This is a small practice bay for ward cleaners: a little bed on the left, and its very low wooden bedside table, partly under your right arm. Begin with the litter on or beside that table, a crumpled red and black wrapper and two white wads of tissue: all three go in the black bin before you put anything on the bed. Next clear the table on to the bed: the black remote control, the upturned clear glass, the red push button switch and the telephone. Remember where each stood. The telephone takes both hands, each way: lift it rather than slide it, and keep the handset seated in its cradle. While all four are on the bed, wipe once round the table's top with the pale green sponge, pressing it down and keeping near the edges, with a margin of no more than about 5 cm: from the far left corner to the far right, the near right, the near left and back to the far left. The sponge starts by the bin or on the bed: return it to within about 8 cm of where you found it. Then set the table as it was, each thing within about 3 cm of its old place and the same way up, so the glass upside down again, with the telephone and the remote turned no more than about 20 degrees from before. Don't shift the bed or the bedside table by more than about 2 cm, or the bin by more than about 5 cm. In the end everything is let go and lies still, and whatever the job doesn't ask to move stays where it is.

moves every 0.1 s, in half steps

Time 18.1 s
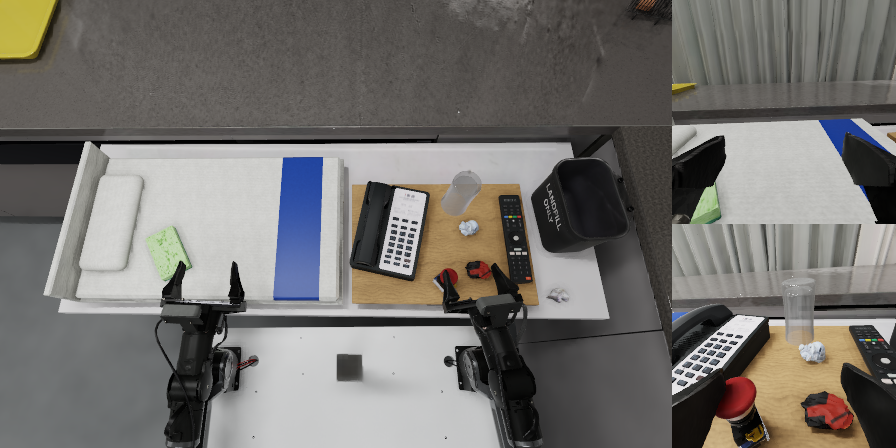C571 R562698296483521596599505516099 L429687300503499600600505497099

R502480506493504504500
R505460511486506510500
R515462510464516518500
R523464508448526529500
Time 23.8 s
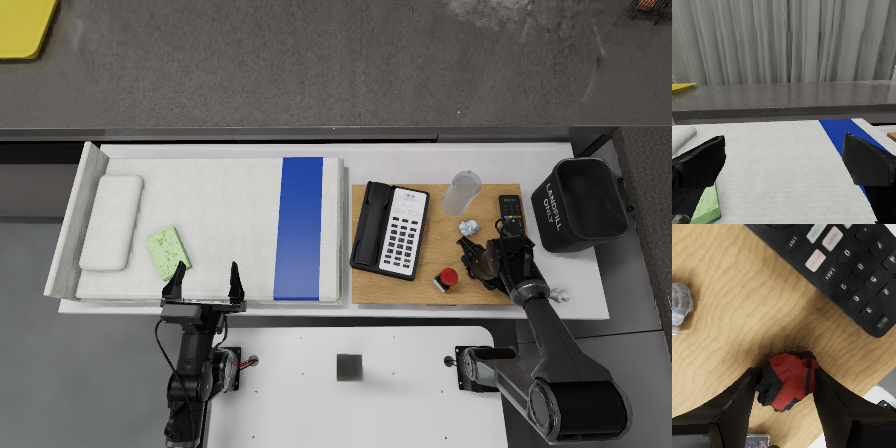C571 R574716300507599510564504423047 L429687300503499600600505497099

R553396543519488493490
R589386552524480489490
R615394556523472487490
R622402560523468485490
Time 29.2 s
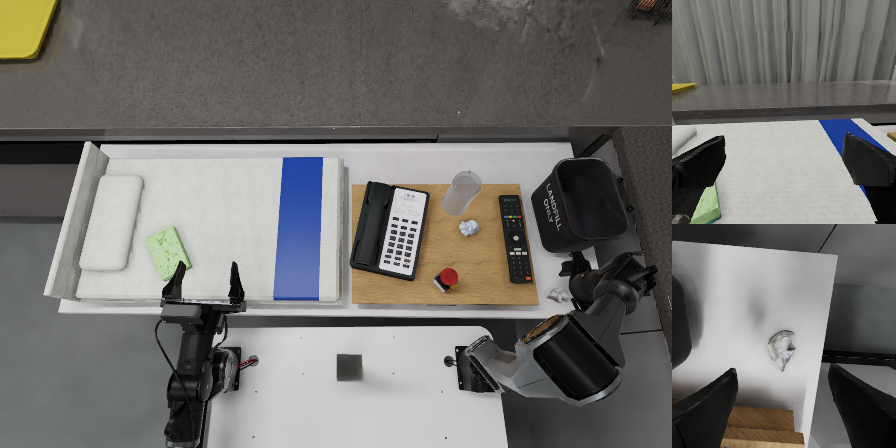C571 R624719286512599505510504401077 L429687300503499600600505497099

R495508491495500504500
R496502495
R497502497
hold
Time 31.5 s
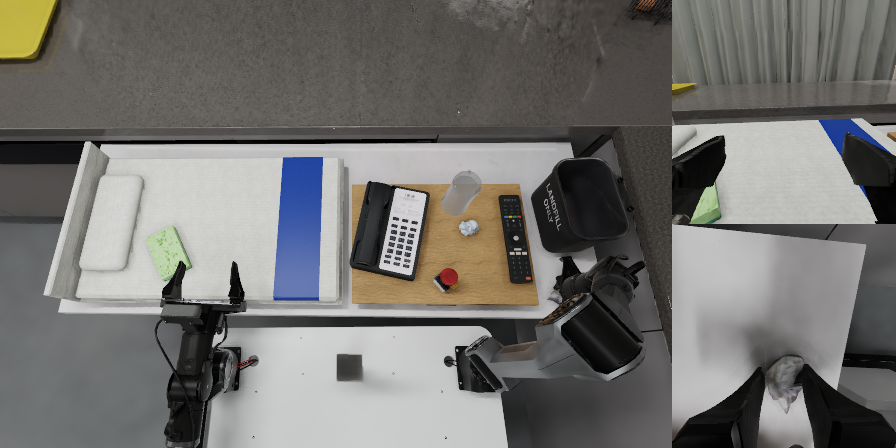C571 R626733287511599503510502400032 L429687300503499600600505497099

R501500502502500499469
R501500502502500499469
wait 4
R508454508507498494490
R518410514512496491490
R518364514523484487490
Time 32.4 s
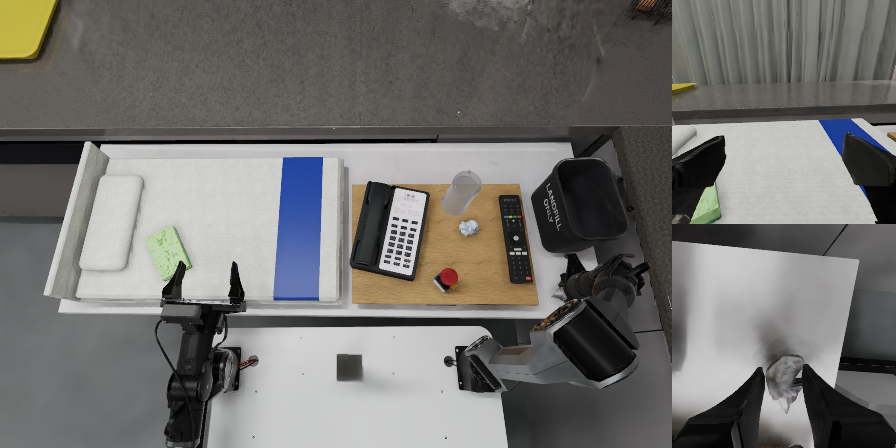C571 R628726288514599507512506401032 L429687300503499600600505497099

R518338512531474485490
R511332526533458483490
R508332543532448481490
R507344564527438478490
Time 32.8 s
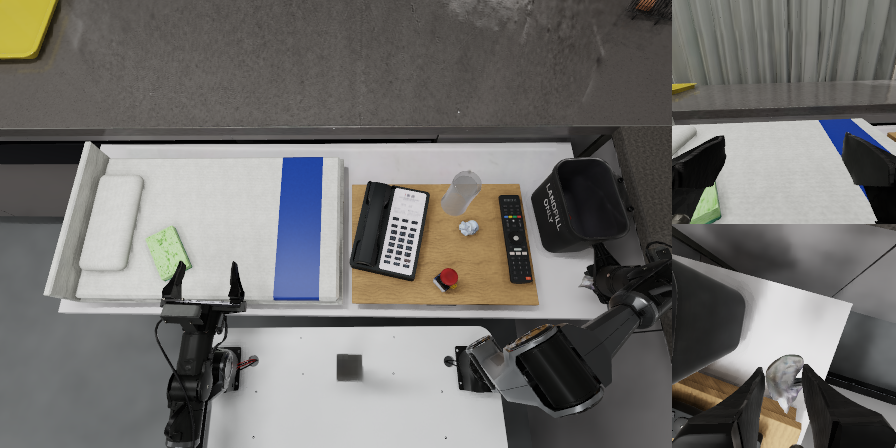C571 R629701292517595526534519408032 L429687300503499600600505497099

R507356579523430477490
R509382593518426476490
R507402602514424475490
R505436610510422475490
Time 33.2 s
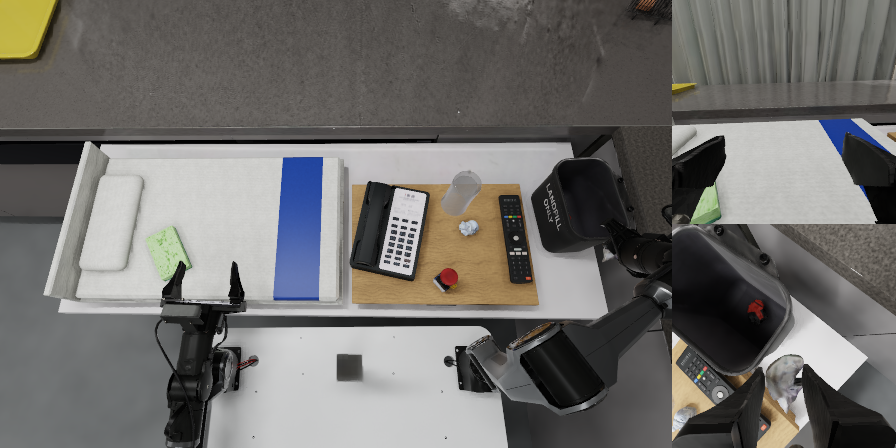C571 R631685303516591539565520427032 L429687300503499600600505497099

R505454615508422475490
R501474618508420475490
R499484618506420478490
R497492617508422475490
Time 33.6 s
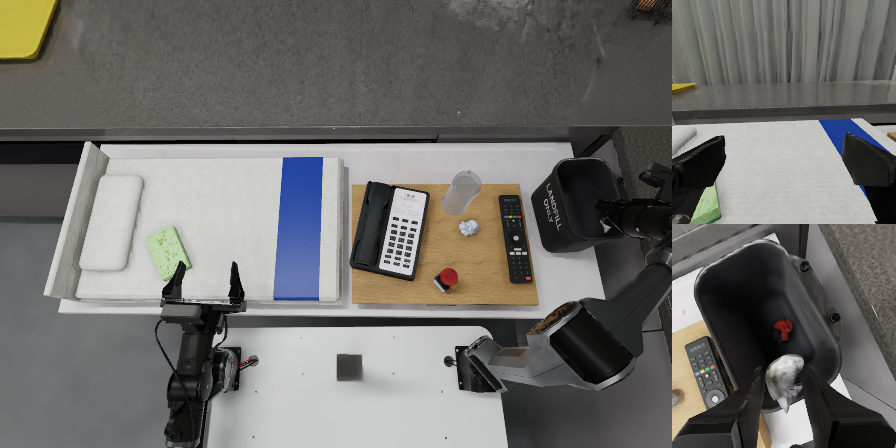C571 R632684321506590543594509468032 L429687300503499600600505497099

R496494615507422473490
R495506601508434477490
R496516590510446483490
R492524562510468491490
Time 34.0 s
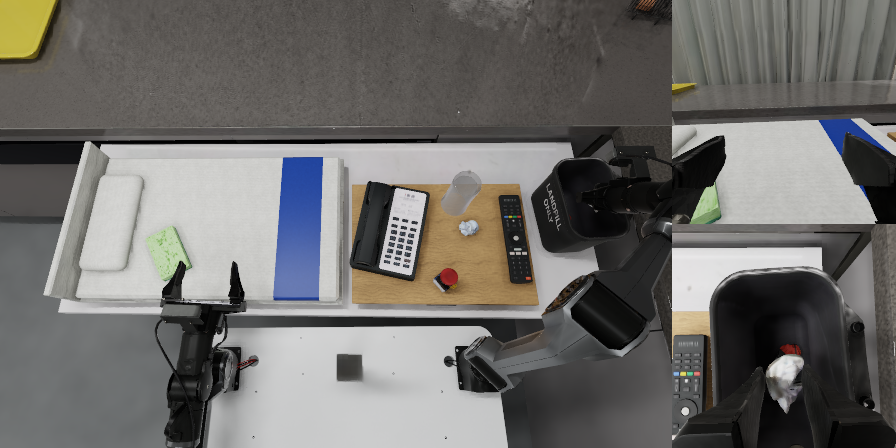C571 R631692334497591541600501504032 L429687300503499600600505497099

R492524539510484497490
R492502525510494499516
R493484519512498499516
R493472519512500499513
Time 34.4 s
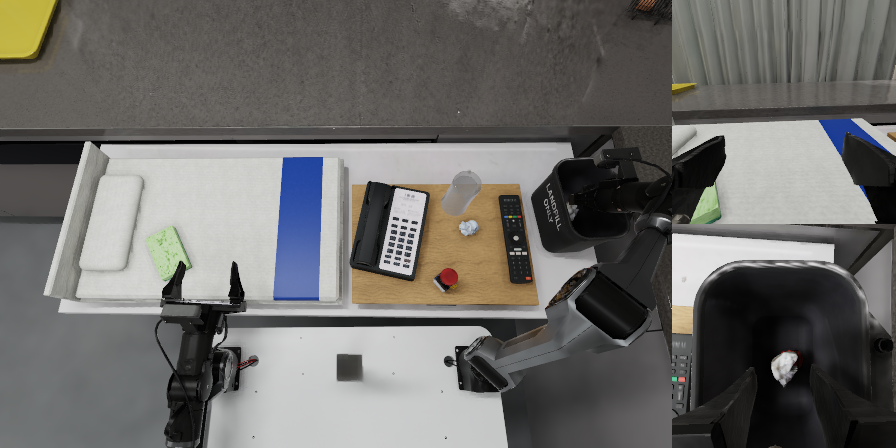C571 R631698336496592540600501509045 L429687300503499600600505497099

R493468519512500499500
R492466517512500499500
R492466517512500499500
R494470514512500497500
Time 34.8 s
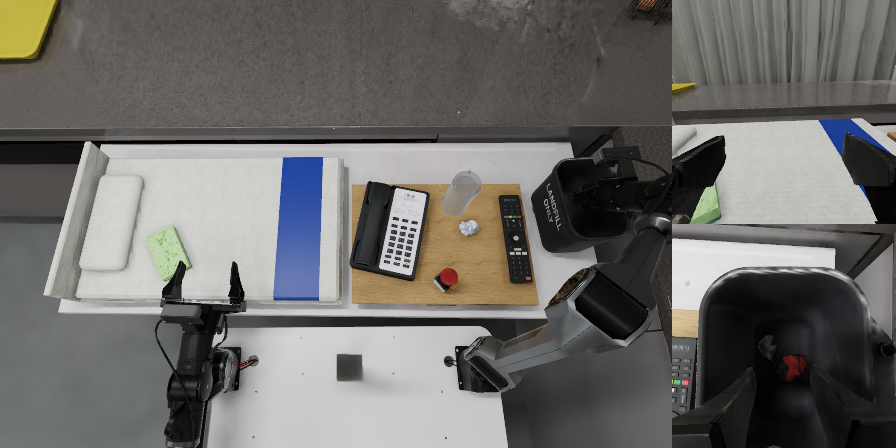C571 R630697337495591542600502508046 L429687300503499600600505497099

R497474511510500497500
R500480506505500496500
R501490502
R502494501
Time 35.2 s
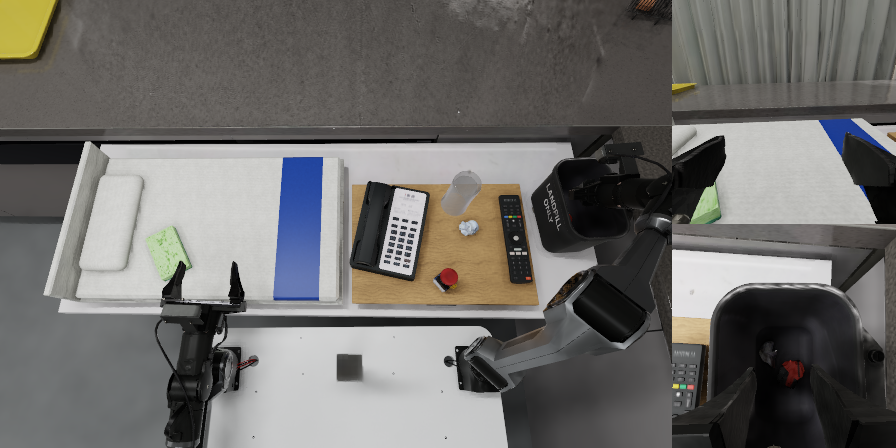C571 R630695338496589545600500509046 L429687300503499600600505497099

hold
hold
hold
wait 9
R492458494506502498500
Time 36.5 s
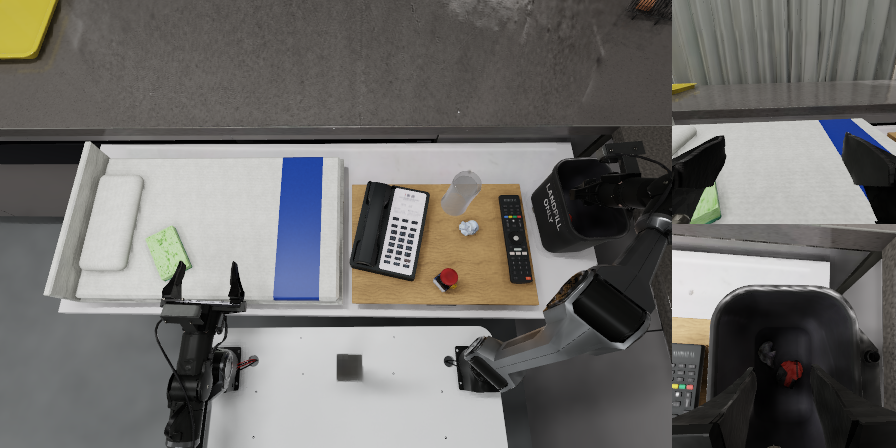C571 R630694338497589545600499509046 L429687300503499600600505497099

R487414489509504493500
R443412474509512495500
R406434461506520500500
R373488460503518503512
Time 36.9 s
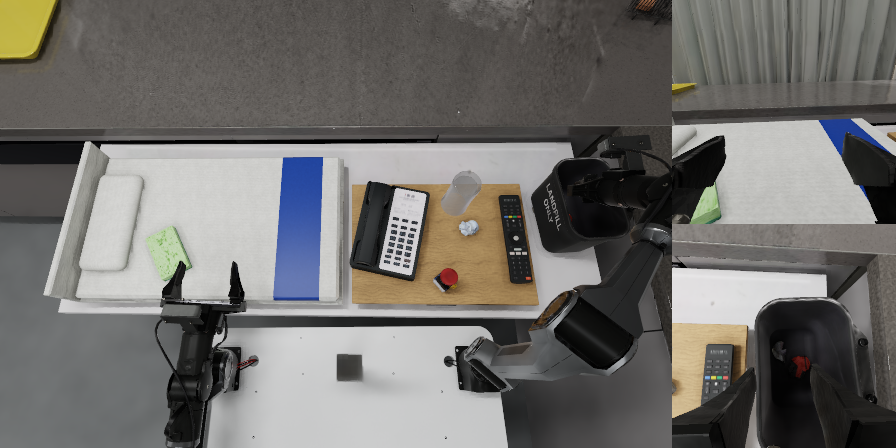C571 R620680334501587549600497503049 L429687300503499600600505497099

R366530466499516504512
R370556471500514500516
R375566474502512499511
R378568478506506500513
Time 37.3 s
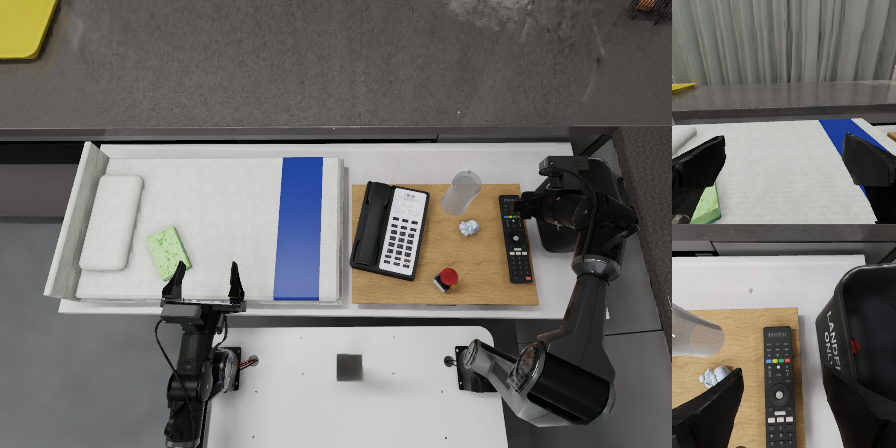C571 R594687328502588548600499498070 L429687300503499600600505497099

R378570480509504502508
R384572486513500503500
R390574491516498504500
R426574504513498503500
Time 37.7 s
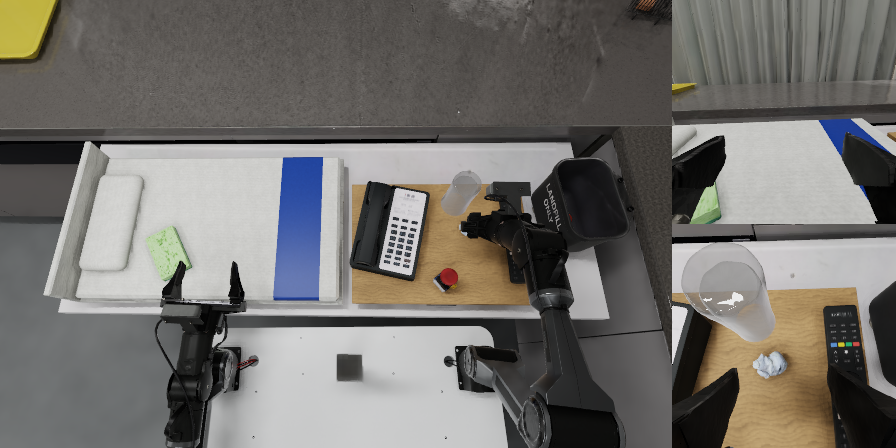C571 R573698323498585553600503499075 L429687300503499600600505497099

R459570516511498501500
R489548520507498496500
R499530519505498495500
R504520515500498494500
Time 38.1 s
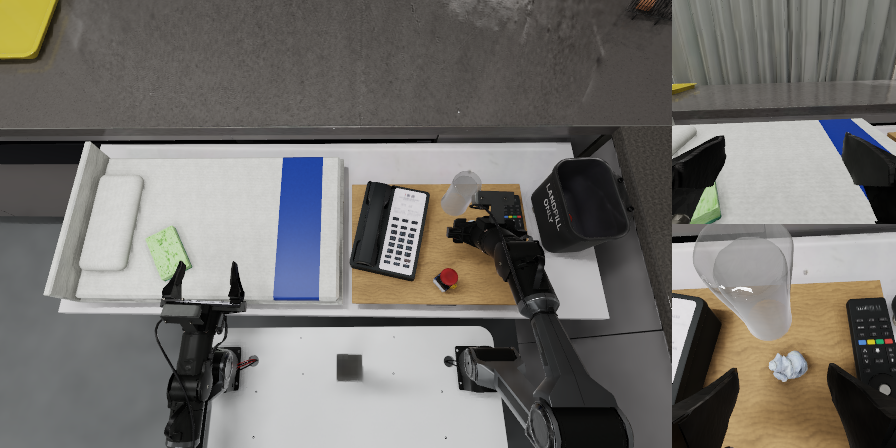C571 R569703323497583556600504499075 L429687300503499600600505497099

R506518513
R508520512
R508518512
R505514511
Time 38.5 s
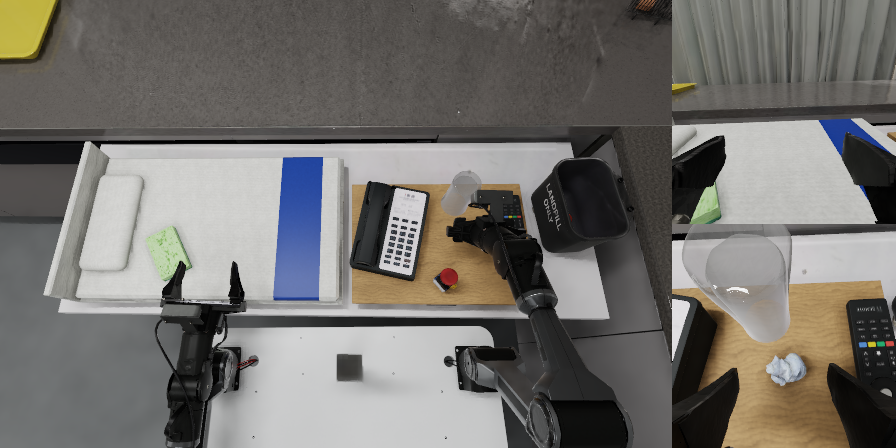C571 R570704324498583556600502499075 L429687300503499600600505497099

R502508506
R501504502
hold
hold
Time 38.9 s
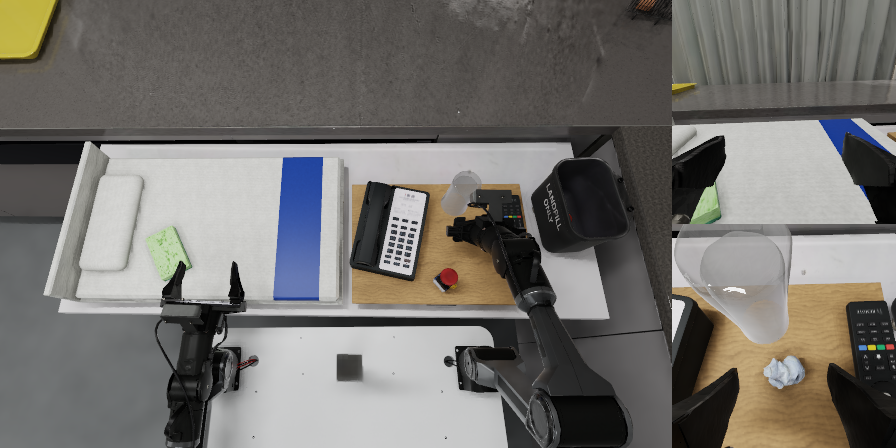C571 R570705325499583556600501500075 L429687300503499600600505497099

hold
R500526500501494502500
R499550502501488502500
R499560504500484500500
R500554508502486499500
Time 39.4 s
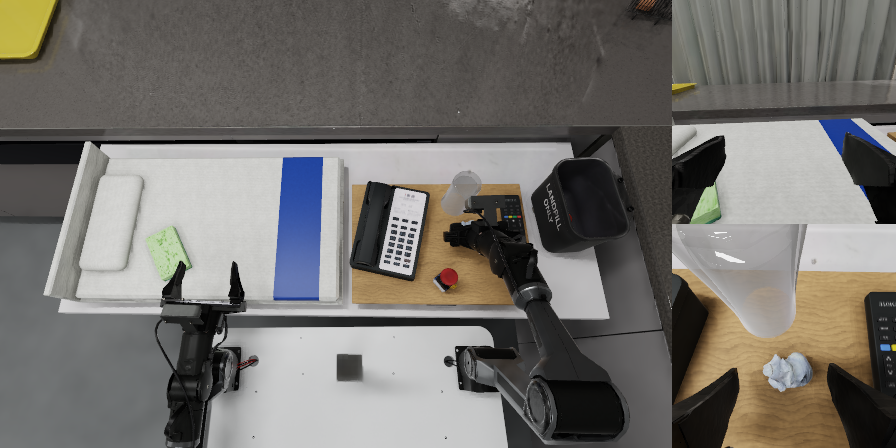C571 R569713325495584555600502506075 L429687300503499600600505497099

R500538508502492501500
R502526508
R502512506
R503504503
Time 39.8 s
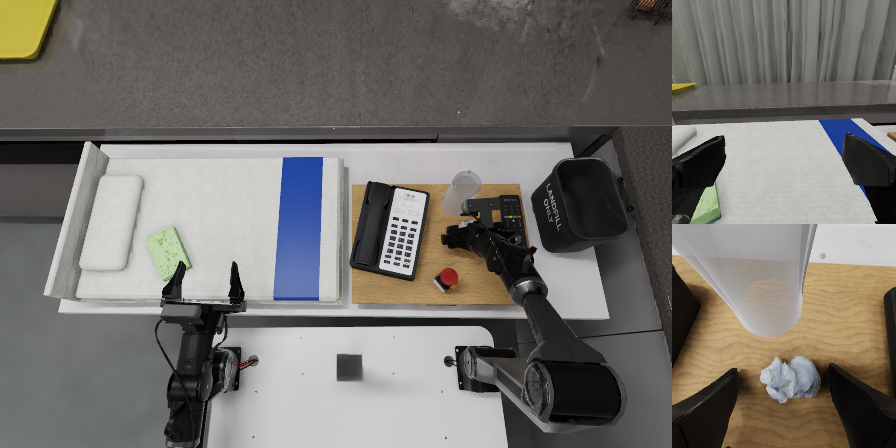C571 R569717326493583555600502510075 L429687300503499600600505497099

hold
hold
hold
hold
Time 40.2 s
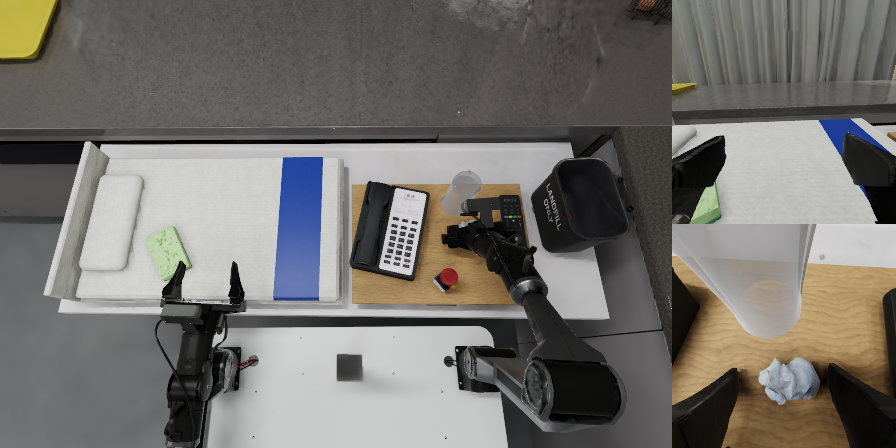C571 R569717326493583556600502510075 L429687300503499600600505497099

R501500498500502500460
R499500498500500500460
R500498500500500500460
R499498498500500500460
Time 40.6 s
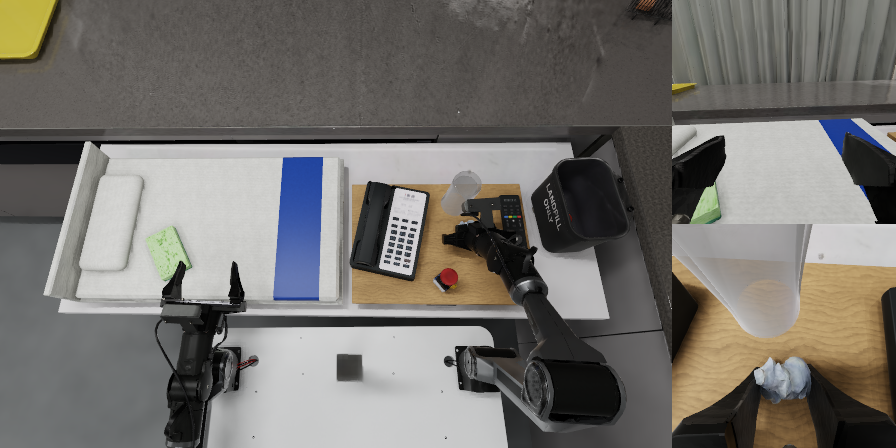C571 R569717326493583556600502509036 L429687300503499600600505497099

R500498500500500500464
R500498500500500500464
R499498498500500500464
hold
hold
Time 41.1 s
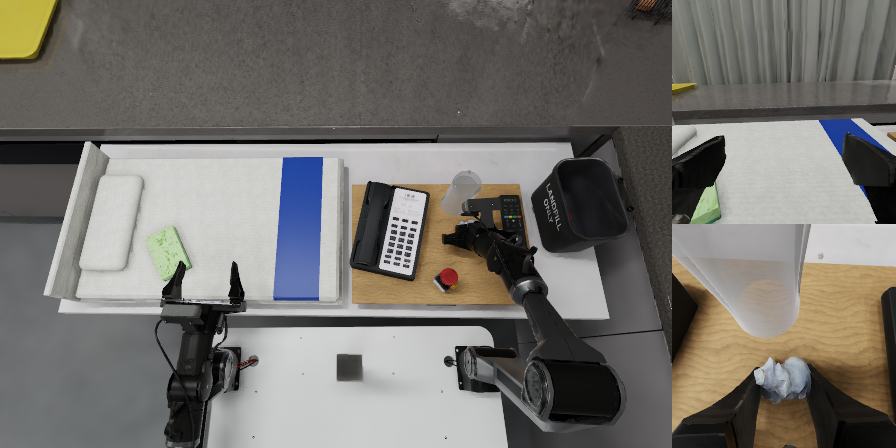C571 R569717326493583556600502509036 L429687300503499600600505497099

hold
hold
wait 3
R507454504506502498490
R516406506510502499490
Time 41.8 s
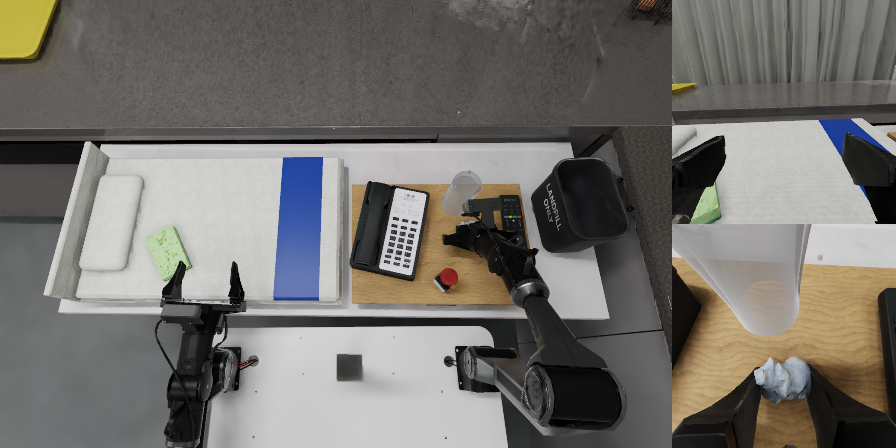C571 R570714325493582556600502509036 L429687300503499600600505497099

R559380511507510496490
R597378513504516493490
R622398512498516492490
R632412512493516491490
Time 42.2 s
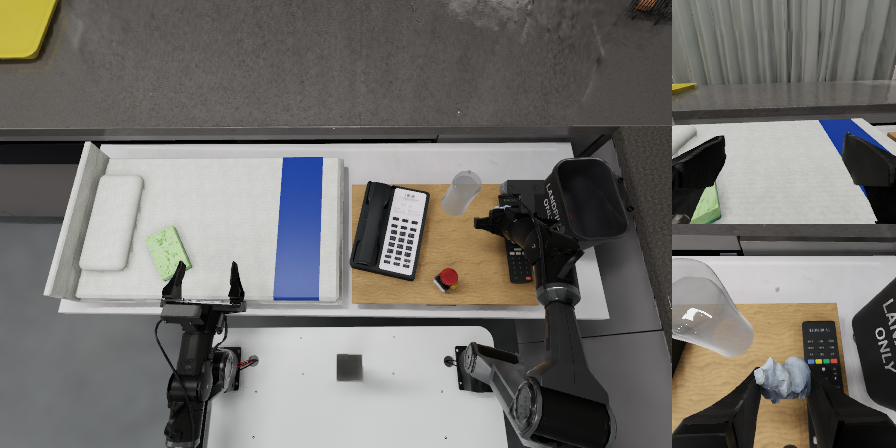C571 R583697327501581558600499500036 L429687300503499600600505497099

R632418513494512493490
R633418515497512497490
R633420517498506499490
R634420519498504499490
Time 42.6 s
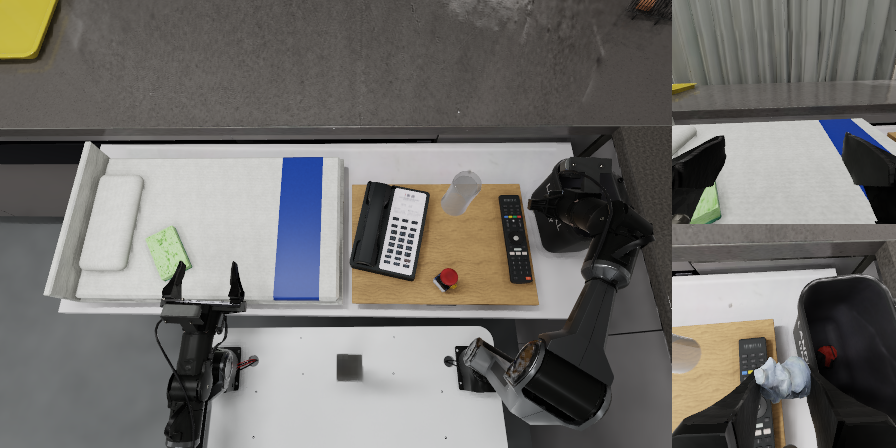C571 R609682329509583555599494491036 L429687300503499600600505497099

R632448526492496502490
R627472532489490505490
R583524531486486510490
R543564528485486512490
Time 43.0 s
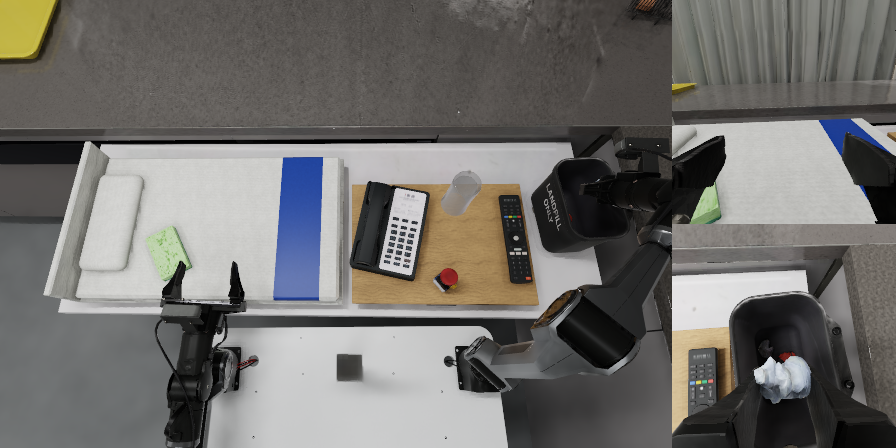C571 R630682334506588547600496494036 L429687300503499600600505497099

R506570521491488511490
R492556515496492509490
R489524511503494503516
R486504510505496503516
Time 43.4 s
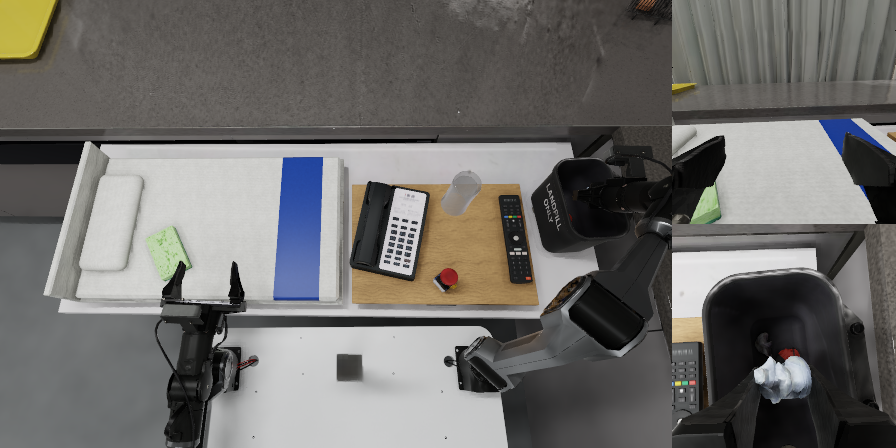C571 R631693335502591542600499497043 L429687300503499600600505497099

R486490510507496502513
R484488511507496502500
R486488508507496502500
R486488508505498503500
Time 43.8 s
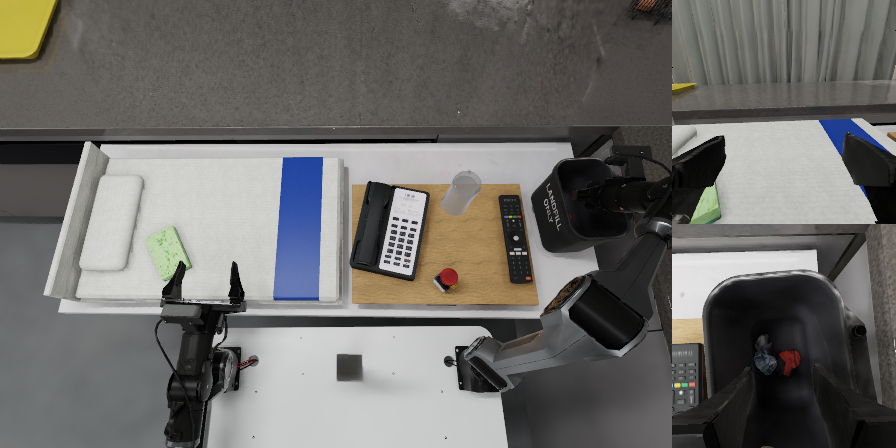C571 R631693335501590543600500498051 L429687300503499600600505497099

R487488506
R490490503
R494490502
R496492499
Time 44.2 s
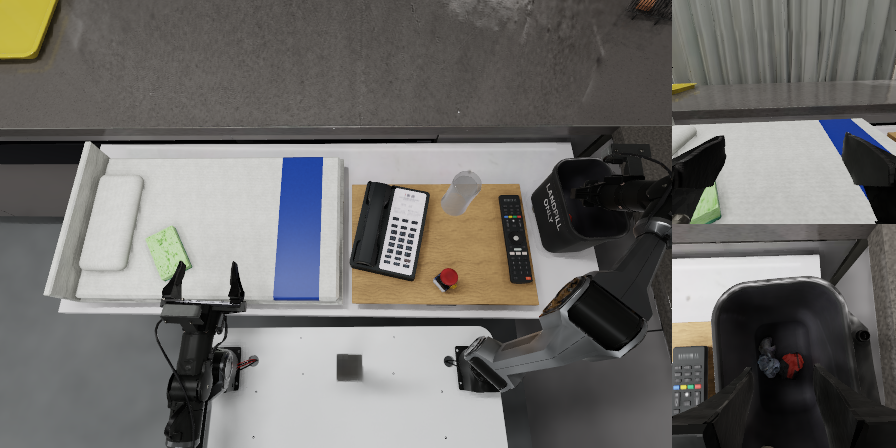C571 R630692336501590544600500498051 L429687300503499600600505497099

R498496499
hold
hold
hold
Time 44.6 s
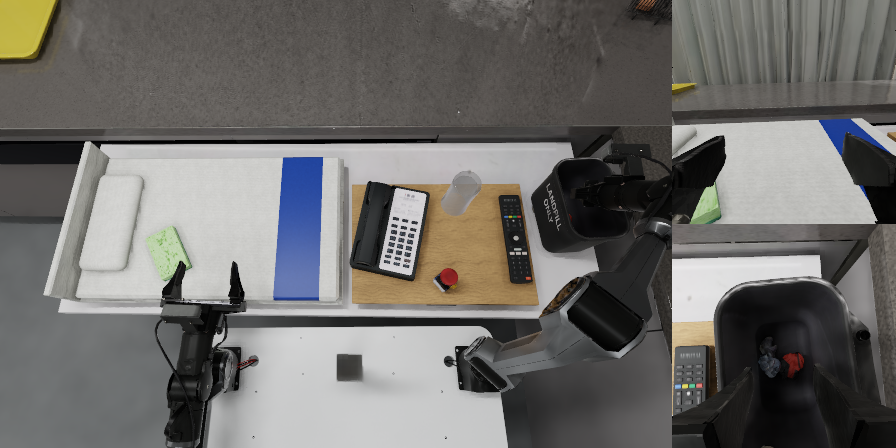C571 R630691336500590544600500498051 L429687300503499600600505497099

hold
hold
R482468488501500498500
R464438475500500494500
R422442451498502492500
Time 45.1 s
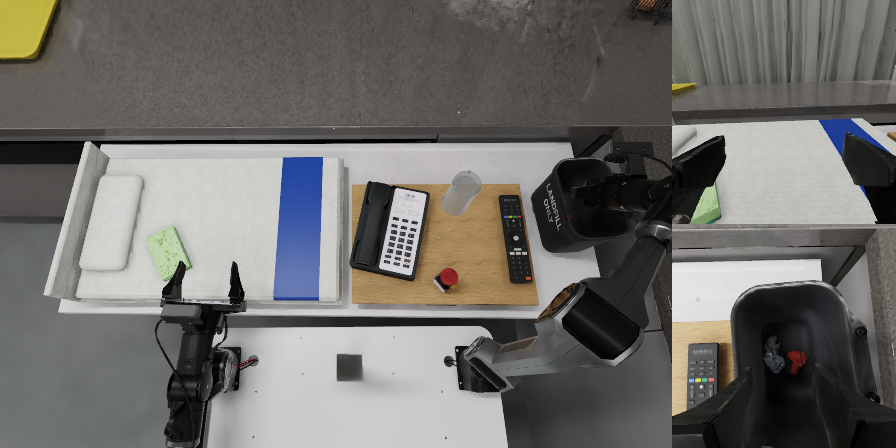C571 R626685334502589545600499498051 L429687300503499600600505497099

R393464434491504490500
R372496425489502491505
R369516422487500491505
R371524423491496490510
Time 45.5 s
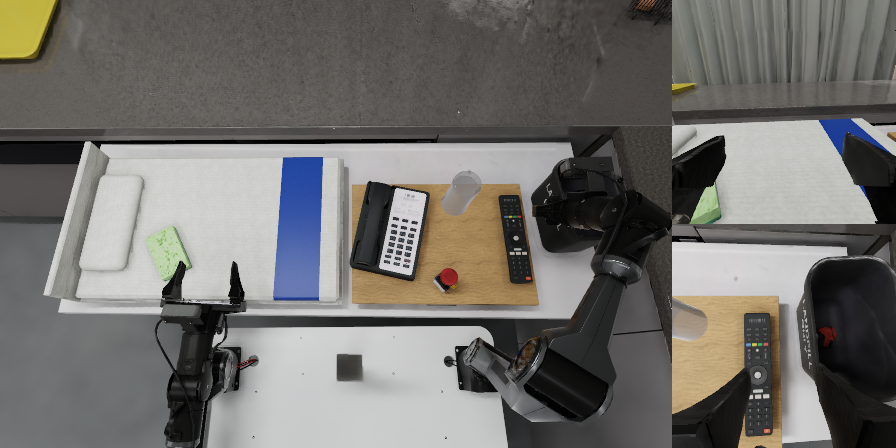C571 R602681321505590542600494500057 L429687300503499600600505497099

R375526424495494489508
R380528425501490489511
R382528427506488492507
R385530428510482497508
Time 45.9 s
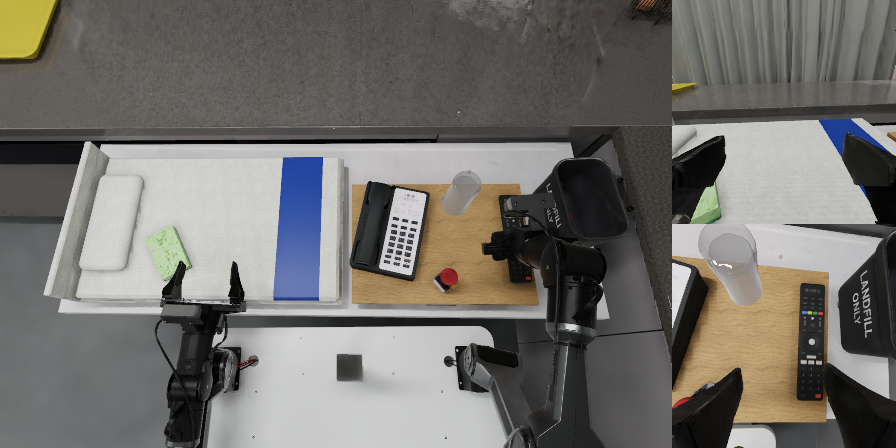C571 R577682306504589546599491509070 L429687300503499600600505497099

R387532429511478503506
R388534431512468513500
R388536433514464519500
R419548462508470514500
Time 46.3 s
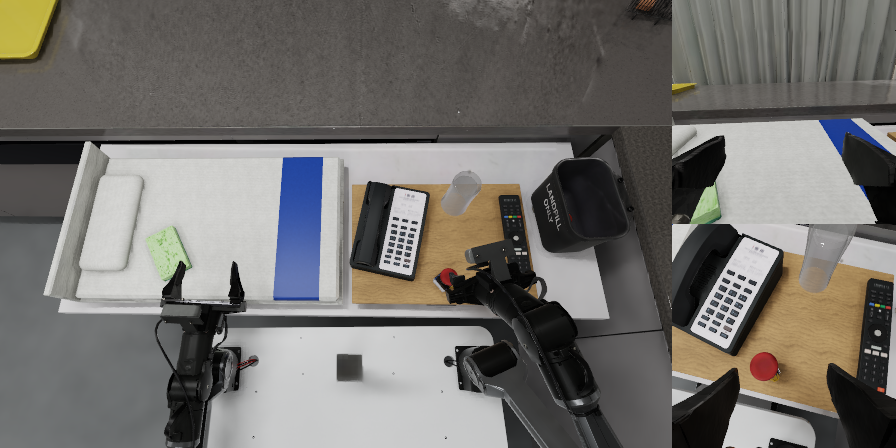C571 R557686291483583553596502528074 L429687300503499600600505497099

R447558490506482507500
R477544515503492497500
R490524525504498493500
R498510530506498490500
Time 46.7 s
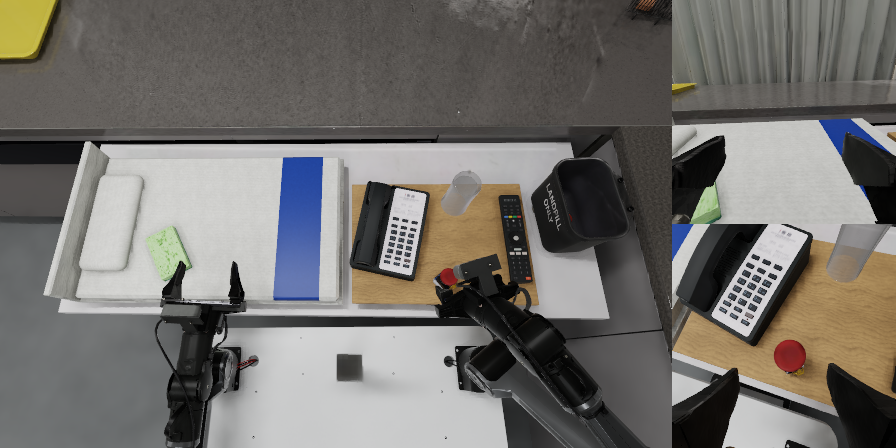C571 R552691288476582552594507533074 L429687300503499600600505497099

R499508527506498490500
R499508527503498489500
R501506527503500489500
R500508523502500491500
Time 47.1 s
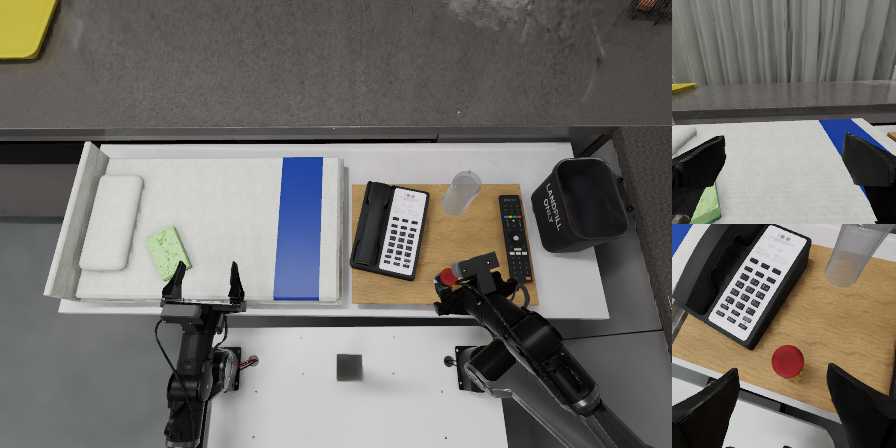C571 R552691289477581554594505533074 L429687300503499600600505497099

R500506515500500494500
R500504508
R501504504
hold
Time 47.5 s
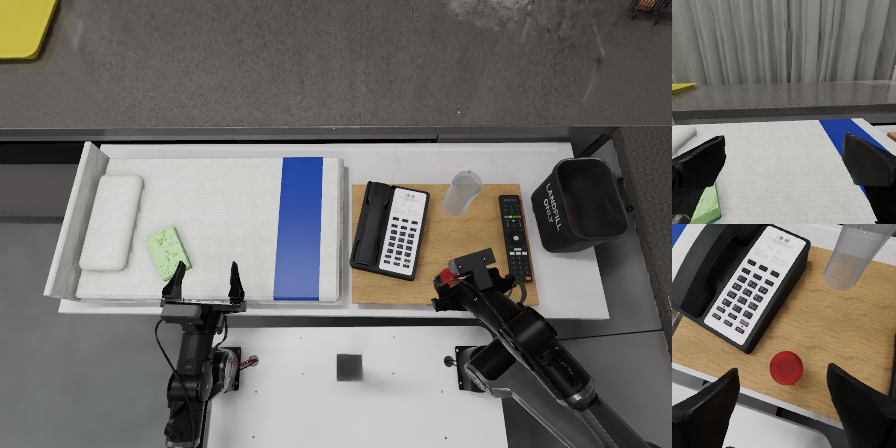C571 R552692291479582554594503533074 L429687300503499600600505497099

hold
hold
hold
hold
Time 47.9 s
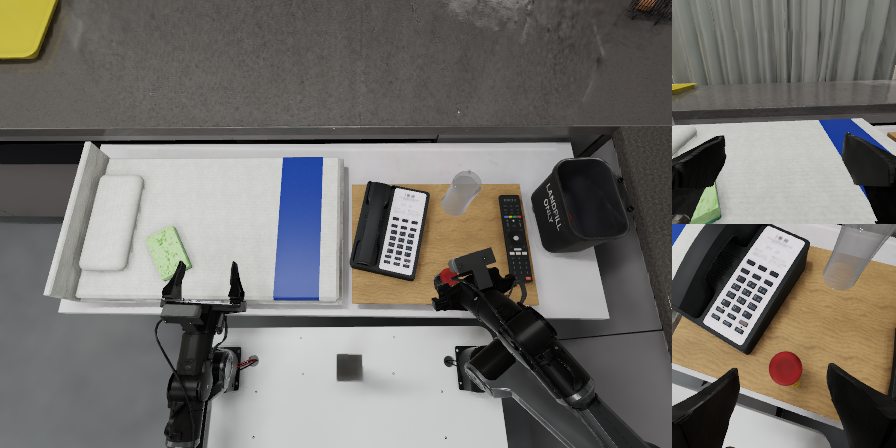C571 R552692291479582554594502533074 L429687300503499600600505497099

hold
R497530505
R495562514
R494570516
